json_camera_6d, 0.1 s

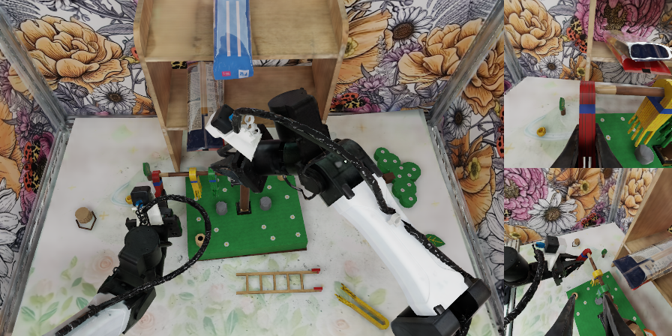R -56 -14 681, -83 3 56, 32 -80 50, 30. L -203 61 830, -4 -75 66, 100 -7 -2, 14. Camera 926, 1 -53 -85
{"right": {"position": [-0.056, -0.014, 0.681], "rotation": [-0.464, -0.595, -0.656, 0.319, -0.803, 0.504], "gripper": 0.030}, "left": {"position": [-0.203, 0.061, 0.830], "rotation": [-0.067, -0.656, -0.752, 0.997, -0.073, -0.025], "gripper": 0.014}}

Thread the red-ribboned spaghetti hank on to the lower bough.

{"right": {"position": [-0.056, -0.014, 0.681], "rotation": [-0.464, -0.595, -0.656, 0.319, -0.803, 0.504], "gripper": 0.030}, "left": {"position": [-0.214, 0.063, 0.830], "rotation": [-0.075, -0.649, -0.757, 0.996, -0.091, -0.020], "gripper": 0.010}}
